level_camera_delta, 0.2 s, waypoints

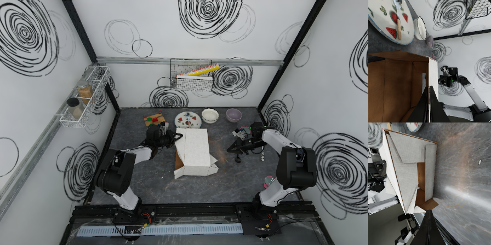R 270 756 431, -77 63 3, 63 77 -1, 0. L -6 729 507, 83 27 48, 31 -95 1, 3. Camera 884, 2 77 64, 100 -2 0

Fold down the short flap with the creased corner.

R505493455498494521500 L500500500501499500497
